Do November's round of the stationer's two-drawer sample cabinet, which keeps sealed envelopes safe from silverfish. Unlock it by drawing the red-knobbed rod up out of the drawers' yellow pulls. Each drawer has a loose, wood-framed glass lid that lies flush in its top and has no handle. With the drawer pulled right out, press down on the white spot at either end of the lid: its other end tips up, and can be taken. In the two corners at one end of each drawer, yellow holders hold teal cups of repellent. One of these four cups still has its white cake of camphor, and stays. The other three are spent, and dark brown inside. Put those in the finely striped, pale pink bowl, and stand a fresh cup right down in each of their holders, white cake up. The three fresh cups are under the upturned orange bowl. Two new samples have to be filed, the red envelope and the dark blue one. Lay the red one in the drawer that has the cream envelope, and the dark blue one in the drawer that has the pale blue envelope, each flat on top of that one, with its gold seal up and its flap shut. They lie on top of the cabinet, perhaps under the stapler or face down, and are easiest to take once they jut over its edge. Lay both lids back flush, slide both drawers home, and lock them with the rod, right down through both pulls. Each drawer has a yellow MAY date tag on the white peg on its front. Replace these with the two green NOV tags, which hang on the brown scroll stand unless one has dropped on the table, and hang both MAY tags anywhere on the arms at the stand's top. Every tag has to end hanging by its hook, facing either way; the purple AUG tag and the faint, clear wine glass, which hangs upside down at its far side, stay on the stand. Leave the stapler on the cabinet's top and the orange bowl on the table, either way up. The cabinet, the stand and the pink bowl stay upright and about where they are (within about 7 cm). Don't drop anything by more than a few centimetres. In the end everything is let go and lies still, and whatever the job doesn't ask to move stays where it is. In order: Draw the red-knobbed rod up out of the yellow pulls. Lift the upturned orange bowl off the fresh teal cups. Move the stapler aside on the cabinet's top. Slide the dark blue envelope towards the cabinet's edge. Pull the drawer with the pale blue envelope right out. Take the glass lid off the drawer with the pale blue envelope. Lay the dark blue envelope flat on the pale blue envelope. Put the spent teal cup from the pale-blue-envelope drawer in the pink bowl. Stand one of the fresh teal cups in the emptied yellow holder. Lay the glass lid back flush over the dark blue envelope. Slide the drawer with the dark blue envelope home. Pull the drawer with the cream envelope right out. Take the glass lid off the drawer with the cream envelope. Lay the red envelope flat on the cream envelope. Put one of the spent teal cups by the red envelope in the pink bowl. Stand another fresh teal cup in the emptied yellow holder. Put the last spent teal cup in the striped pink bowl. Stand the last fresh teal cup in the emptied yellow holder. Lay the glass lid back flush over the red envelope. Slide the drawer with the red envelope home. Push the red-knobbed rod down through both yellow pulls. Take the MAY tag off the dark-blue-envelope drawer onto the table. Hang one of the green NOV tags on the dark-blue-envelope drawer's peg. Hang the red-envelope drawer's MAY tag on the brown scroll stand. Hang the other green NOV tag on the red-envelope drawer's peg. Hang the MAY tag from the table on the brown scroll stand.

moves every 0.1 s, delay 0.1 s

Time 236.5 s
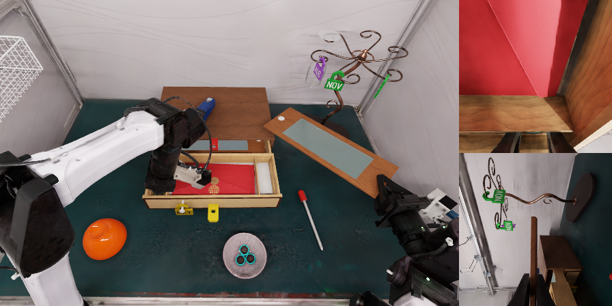C552 R590619326491508599506600493006 L459644329471596499502500400025

hold
hold
L499501500500500501514
L499501500500500501513
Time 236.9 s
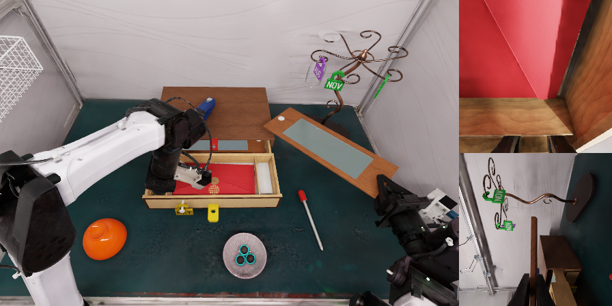C552 R590619326491508599506600493006 L459644329471596499502500400027

L499501500500500501509
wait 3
L500492498502500498500
L501484497504501496500
L502470498506502489493
L502456498507504483493
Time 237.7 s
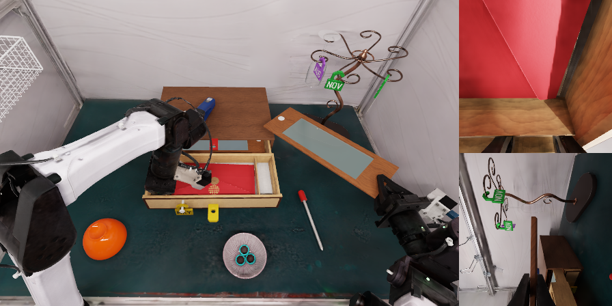C552 R590619326491508599506600493006 L459643329472596500502500400034

L498448511507503477486
L495447524506501474486
L496459526504501477486
L499472518502502482489
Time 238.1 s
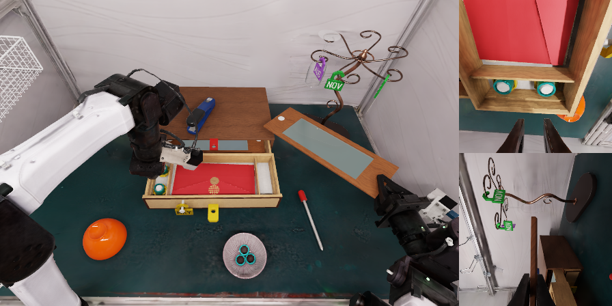C552 R590619326491508599506600493006 L456629335490599507505507400017

L506488506499504489491
L508496501498505493494
L508499499499504495500
L507497500500503496500
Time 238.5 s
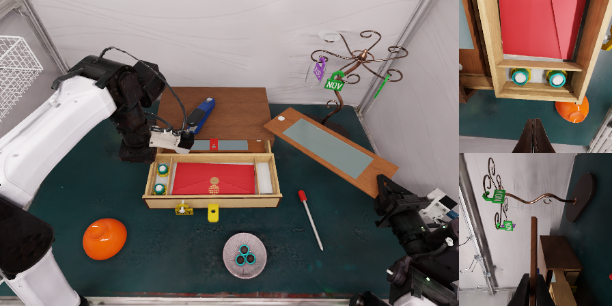C552 R590619326491508599506600493006 L455625338499600506504506400000

L506496501501502497500
L506496501502502497500
L505497502502502497500
L504497502
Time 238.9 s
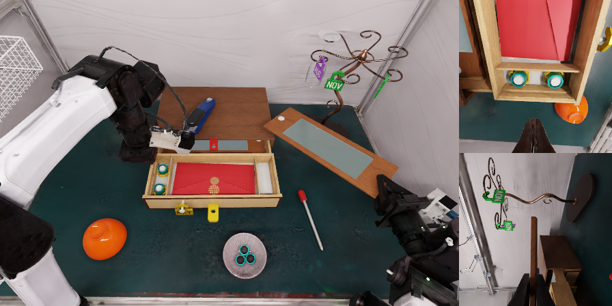C552 R590619326491508599506600493006 L456625337501600505503505400000

L503497502
L502498502
L501498502
L500498501
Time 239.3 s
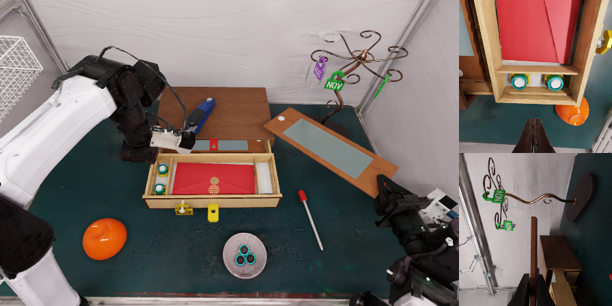C552 R590619326491508599506600493006 L457625338503600506502506400000

L499498500
L499498499
L499498499
L499498499
L499498499
L499498499
hold
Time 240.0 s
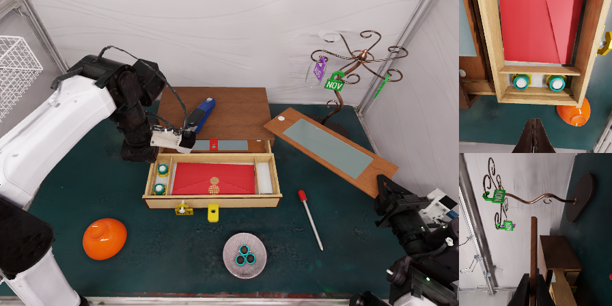C552 R590619326491508599506600493006 L457624338503600507502507400000

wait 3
R495502500499498501494 L500501499
R490505499498495501494 L500500498
R486502492497490499494 L499501499
R482498486497486497494 L499501499
R469486485500480492494
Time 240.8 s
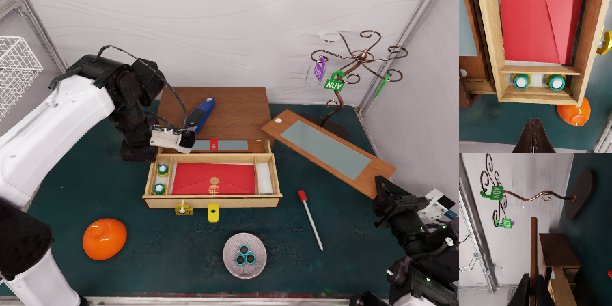C552 R588620325487510599506599491006 L457624338503600507502507400000

R457475487504476488494
R434476497506470487494
R417483506507465488494
R409491515506464491494
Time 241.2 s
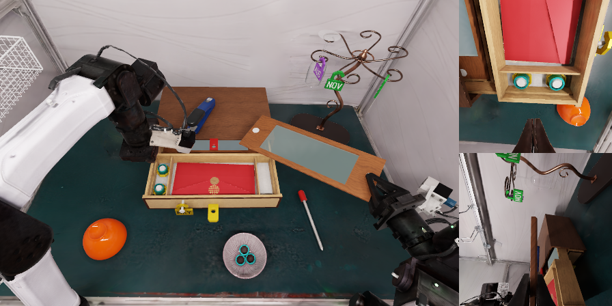C552 R570611323459506591520598503006 L457624338503600507502507400000

R418494524506470492494
R428494534506476492495
R434490540509479493494
R445485540511484494494
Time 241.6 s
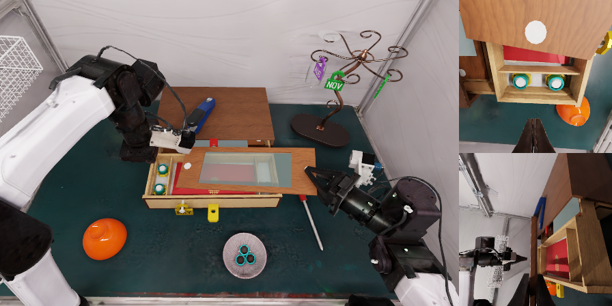C552 R541616331428514568523597505006 L457624338503600507502507400000

R453484538511487496494
R468479527512491498494
R478480520510493499494
R489486510508496499494
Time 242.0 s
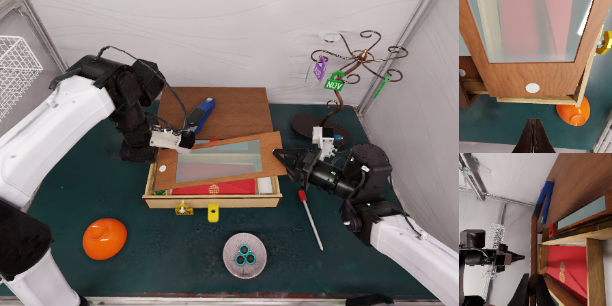C552 R529615342421514560526596512006 L457624338503600507502507400000

R493489505506497499494
R494492501505498500494
R495493500504498500494
R495494500503498500494
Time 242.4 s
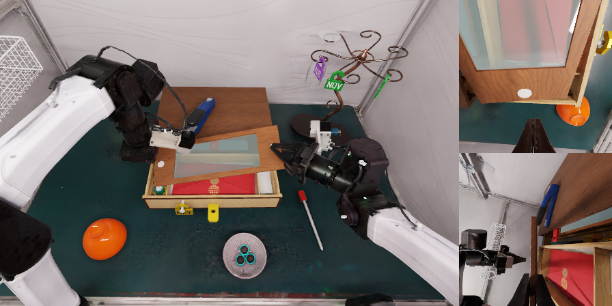C552 R529614343421512559526595515006 L457624338503600507502507400000

R496495500
R496495500
R497496500
R499497500
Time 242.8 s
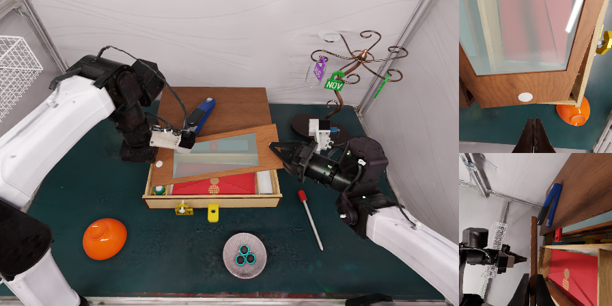C552 R528613343420511559526595517006 L457624338503600507502507400000

hold
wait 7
R500505499
R500509498
R500513497
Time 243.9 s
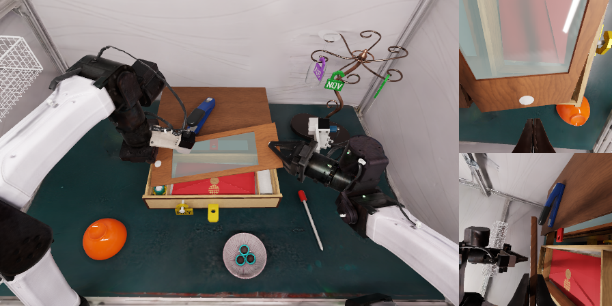C552 R527612343419511558526595518006 L457624338503600507502507400000

R500519496
R500522495499501500494
R499521495
R499515496
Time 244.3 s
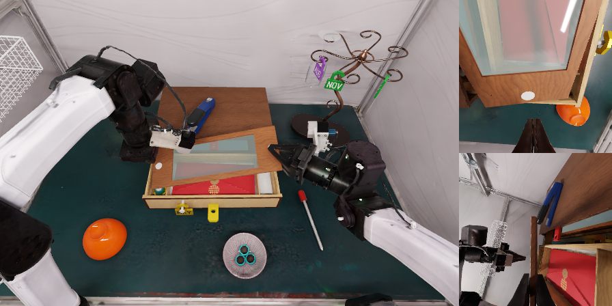C552 R527616342419510558526595519006 L457624338503600507502507400000

R500509498
R501507499
R501508498
R501510495
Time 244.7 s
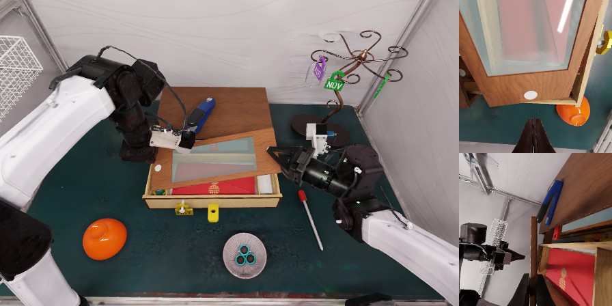C552 R527616342419509558525594521006 L457624338503600507502507400000

R501511491498502500494
R501509488
R501503487
R501502489497502500494
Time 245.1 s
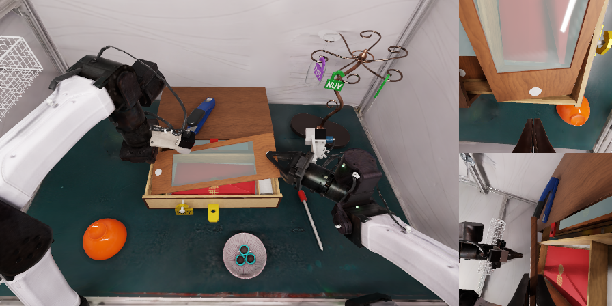C552 R527618339419510558526595519006 L457624338503600507502507400000

R501505493493503500494
R501508497488504499494
R501511499485504499494
R501510500485504499494
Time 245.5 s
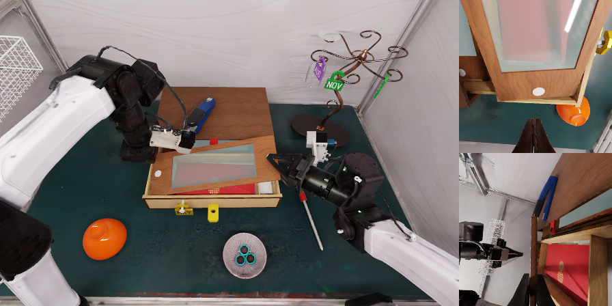C552 R527619338421514560526596513006 L457624338503600507502507400000

R500508500487504500494
R498507499490503500494
R496505500493502500494
R497503500496502500494
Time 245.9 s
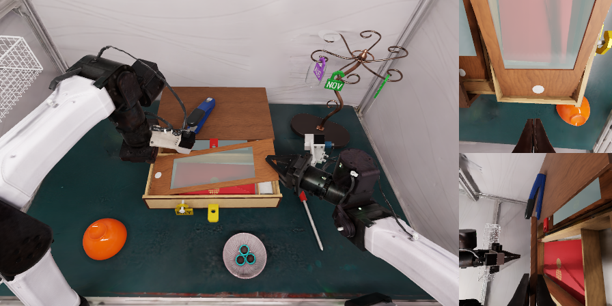C552 R526621339422519560526596504006 L457624338503600507502507400000

R498502500497501499494
R499502500497501499494
R499502500497501500494
R499502500
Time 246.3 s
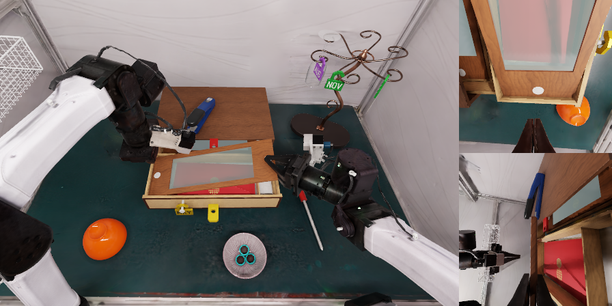C552 R526621339422519560526596503006 L457624338503600507502507400000

R499502499
R499502499
hold
hold
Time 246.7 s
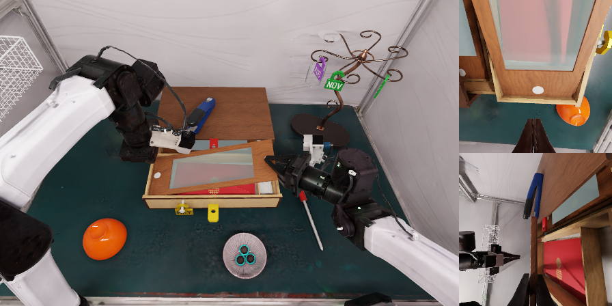C552 R526621339423520560526596502006 L457624338503600507502507400000

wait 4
L501508502499500501500
L501517504
L501528503496499502500
L501535503495499502500
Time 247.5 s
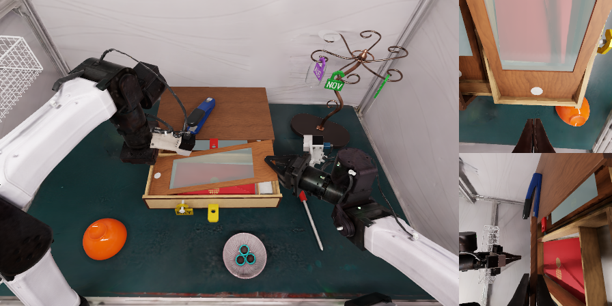C552 R526622339423521560526597501006 L456628337502600504502504400000

L502531504496500501500
L502528505
L502522505
L503519503
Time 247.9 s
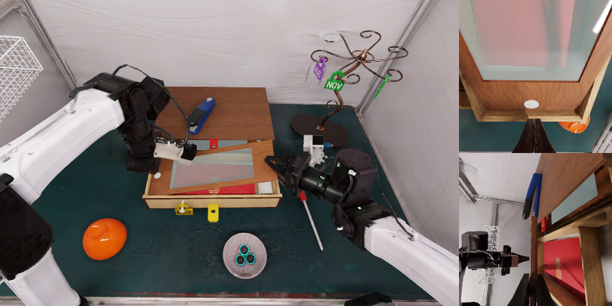C552 R526622339423521560526596501006 L456635336500600501502501400000

L503516502
L503514501
L502511501500499500500
L501511499
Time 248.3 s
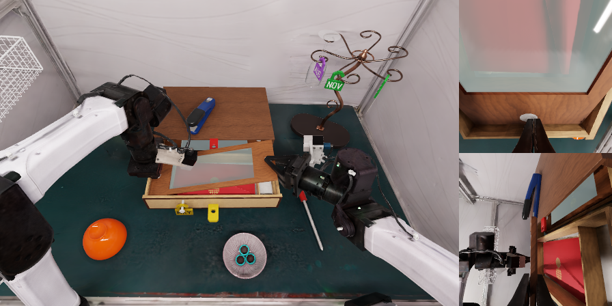C552 R526622339423521560526597500006 L456639336500600501502501400000

L500511499
L500511500
L500511500
L500511499
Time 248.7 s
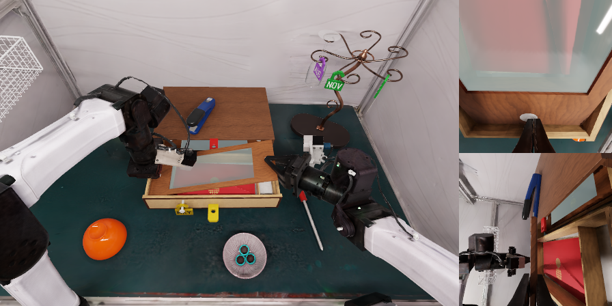C552 R526622339423521560526597500006 L456639336501600502502502400000

L500511499
L500511499
L500510499
L500510500
L500510499
L500510499
L500510499497499501500
L500510499
L500510500
L500510499
L500510499
R499499499501499499528 L500510499
R499498499501499499528 L500510499
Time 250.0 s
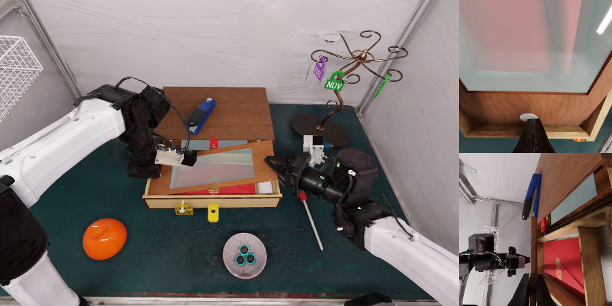C552 R526622339423521561526596500012 L456639336501600502502502400000

R507496494501499499521 L500510499
R518496490 L500510499
R528495481 L500510499
R535496476 L500510499
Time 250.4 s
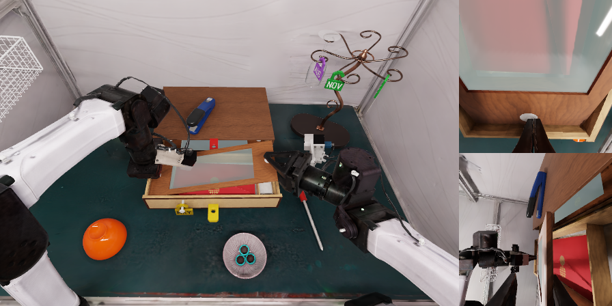C552 R527618337423519560526597502033 L456639336501600502503502400000

R536500464493500495506 L500509500
R533504454488499492506 L500507501
R522514443478499484500 L500506501497500501500
R513519438471499478500 L501504502
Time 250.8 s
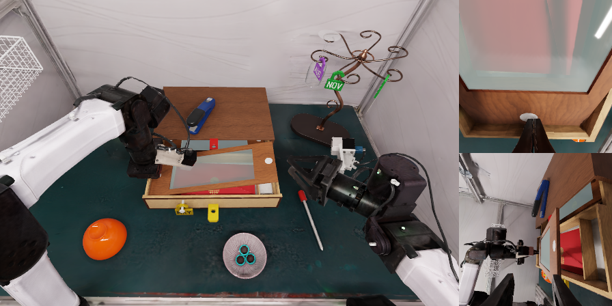C552 R539610325426522563531595502039 L456639336501600502503502400000

R498530439468500471500 L501503502
R488542442468501465500 L501501503
R481551454473503459500 L501499503
R483551470480507455500 L502498504
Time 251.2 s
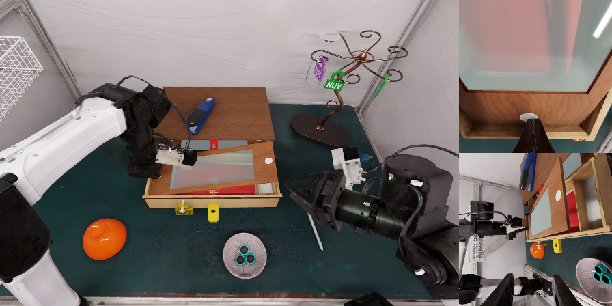C552 R528608305429551548554584492039 L456639336500600501503501400000

R482552491488510453500 L502495505
R480550505496511453500 L502492506
R477548516504509455500 L502486506
R475545521509505458500 L502481506
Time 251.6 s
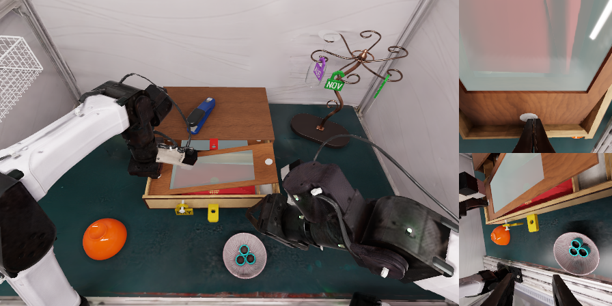C552 R513622300457582538585550488039 L456638336499600498503498400000

R475542527513502463500 L502470506503498497520
R474539530514499466500 L501461504504497494520
R477539532514496469500 L498457498507488483512
R479537533514494471500 L494457493510479472500
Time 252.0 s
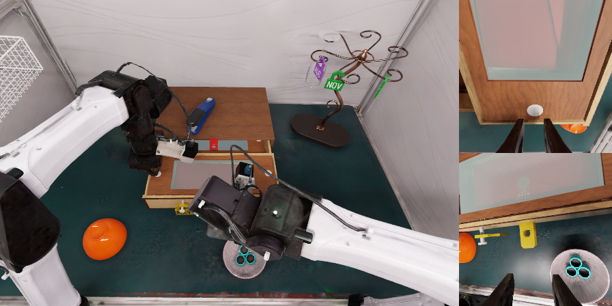C552 R498635307483587546597522495039 L456633338502600500505500400020

R489529528512495476500 L492455490514473462500
R495521523510496482500 L496449493519472457500
R504511515507498487500 L502446498523475453500
R509507511505500490500 L505446501525477451500
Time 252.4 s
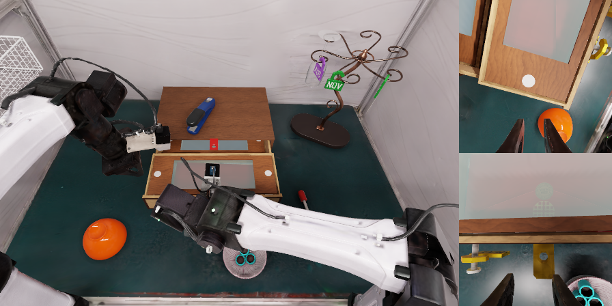C552 R492641313493585553600507502039 L449625332532593515537502407020

R511506508503501492500 L504443502528481450500
R512508506502501492500 L503437502531485449500
R512509505501501492500 L503433503533491453500
R512510505501501492500 L503432502533496458500
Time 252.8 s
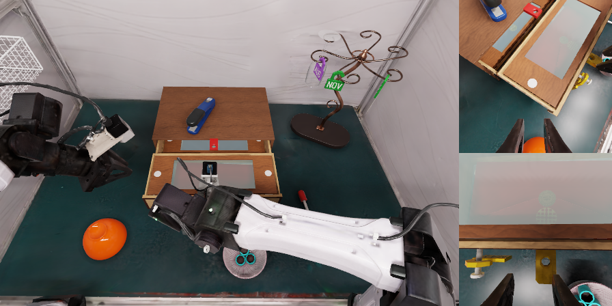C552 R492640314493583555600506503039 L445617329561566544561496421020

R511509504500501493500 L505439502529502469500
R511508503500501494500 L505446500525505478500
R509505501499501496500 L506455500520506487500
R506504500 L506464498516505492500
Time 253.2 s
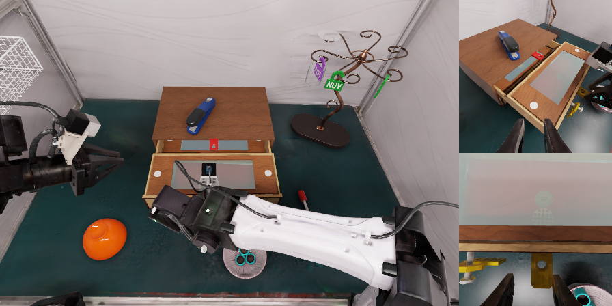C552 R493642314497583556600501503039 L444608330573540555562493422020

R505504500 L505470497513504496500
R503503500 L503474497511503498500
R503503500 L502476497510503499500
R502502501 L502477497510502499500
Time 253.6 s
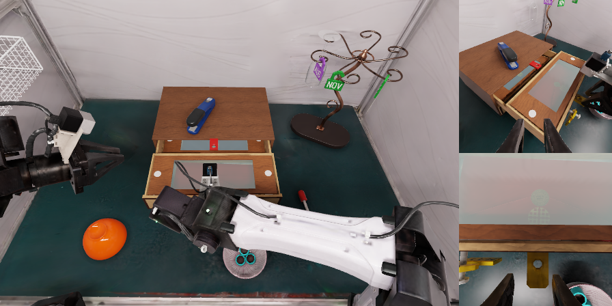C552 R494642314498583555600500503039 L445606330575536555561494421020

L502479498509502500500
L501484499507501500500
L500490501503501500500
L499494502
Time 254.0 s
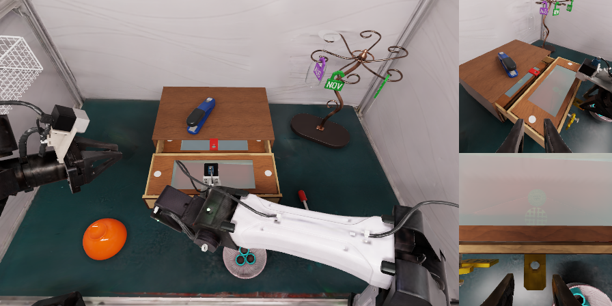C552 R495643314499584555600499503039 L446602329577531556559499420020

L499497501
hold
L499504501
L500504500
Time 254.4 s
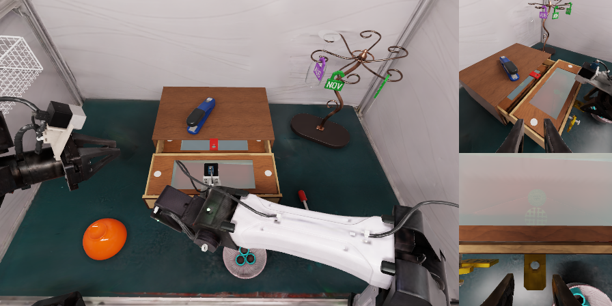C552 R495643314499584555600499503039 L446600329577530556559500419020

L500503500
hold
hold
hold
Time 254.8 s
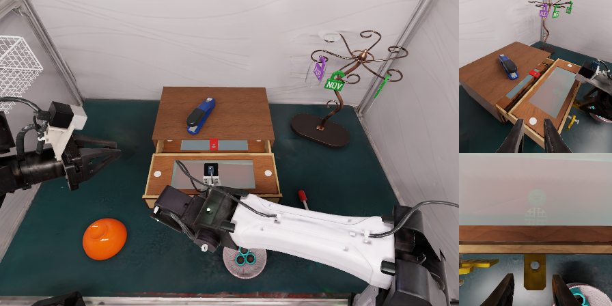C552 R495643314499584555600499503039 L446601329577531556559499419020

R497506500
R496511501501500502500
R496516501
R497518502
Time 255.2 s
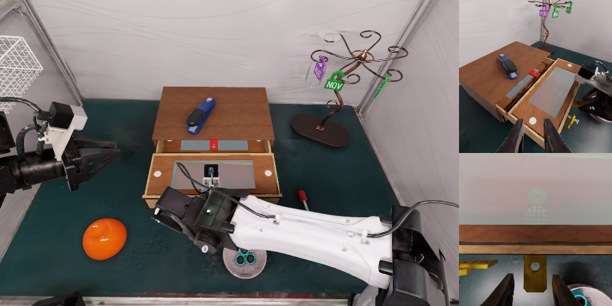C552 R495646314499584555600499503039 L446601329577531556559499419020

R496515502501500501500
R497512502
R497506502
R498502502
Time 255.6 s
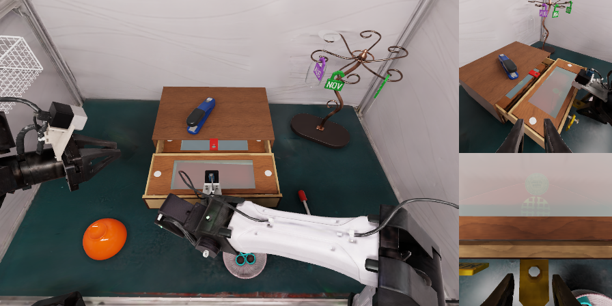C552 R495650314499583555600499502039 L446601329577531556559499419020

R497500502500500500495
R498500502500500500495
R499500501500500500490
R499498501500500500490
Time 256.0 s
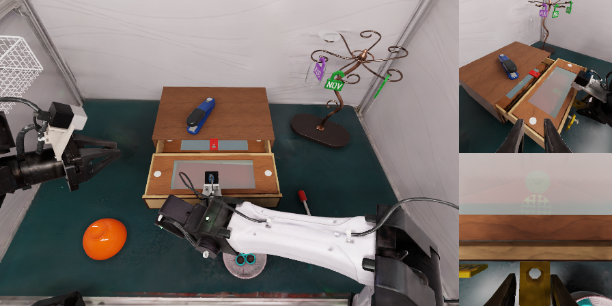C552 R495651314499583555600499502032 L446601329577531556559499419020

R498498501500500500490
R498498501500500500490
R498498501500500501490
R498498501501500501495
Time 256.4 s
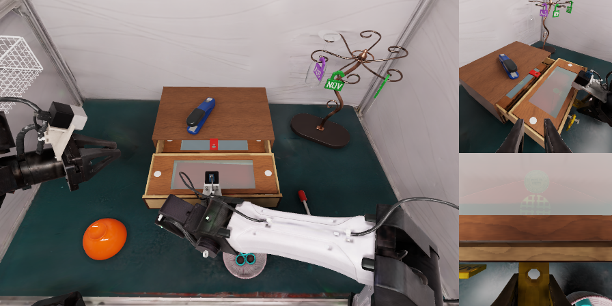C552 R495651314499584555600499502026 L446601329577531556559499420020

R498498501501500501495
R496496504502499501495
R494494506504499502505
R489490519511498504500
R485486532518498505500
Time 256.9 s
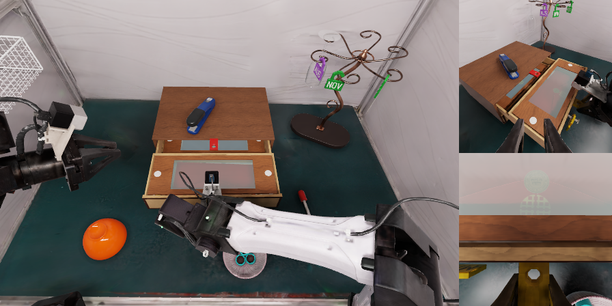C552 R495651315499584555600499502026 L446601329577531556559499420020

R484483554529498506500
R483480570539499506500
R484480579544499506500
R486479580544499505500
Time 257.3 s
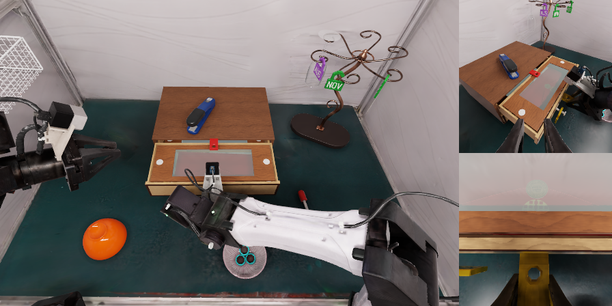C552 R494651330498569572600500503026 L446601329577531556559499420020

R489483574539500504500
R493487567533500502500
R494489552526500502500
R495491538519499502500
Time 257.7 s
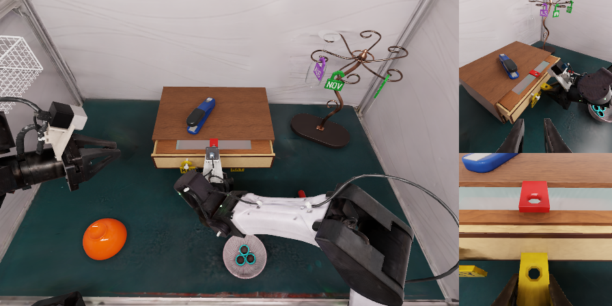C552 R494650352499544590600499502026 L446601329577531556559499420020

R496492526514499502500
R497493521511500502500
R497493517508500502500
R497494515507500502500
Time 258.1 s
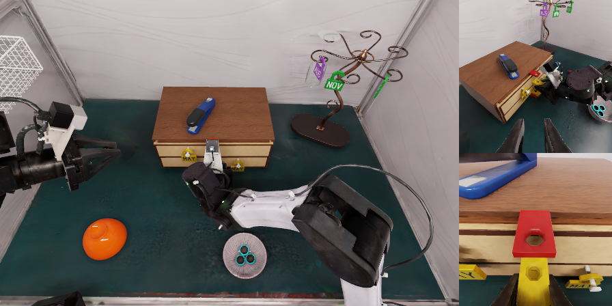C552 R494650360498535594600498502026 L446601329577531556559499420020

R497494510505500502500
R497494508504500502500
R497494508504500502524
R497495508504499502524
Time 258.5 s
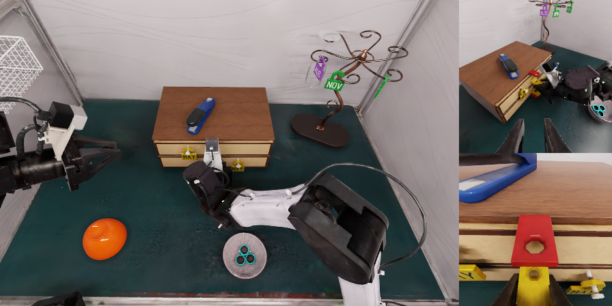C552 R493650361499534594600497502034 L446601329577531556559499420020

R498495506503500503515
R498495502503499503500
R497496500502499503500
R498499499
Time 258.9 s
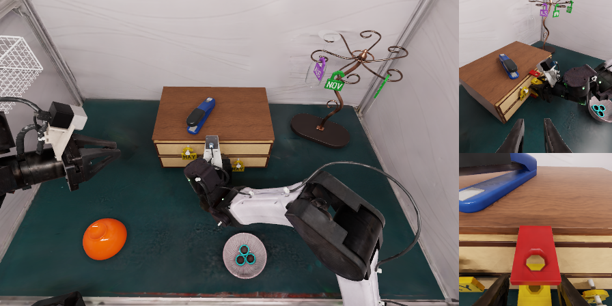C552 R493648363499531595600499502049 L446601329577531556559499420020

R502502489499500500500
R505505479498501499500
R511511463493500493500
R513510450489499488500
